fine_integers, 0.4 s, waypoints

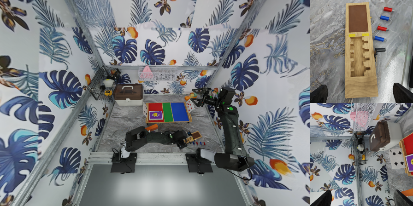R 326 -207 438, 59 79 -17, -8 -16 -98, 83. L 132 -187 80, 22 -62 -75, -94 -33 -1, 90. Camera -122 62 899, 63 0 -78, 0 -100 1
32632,-20676,43834,-16894,5288,-4941,8332,13237,-18658,8012,21280,-15188,8099,8951

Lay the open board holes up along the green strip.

32904,-20624,44422,-16807,4900,-5318,8384,13226,-18582,6914,21555,-15157,8147,9014
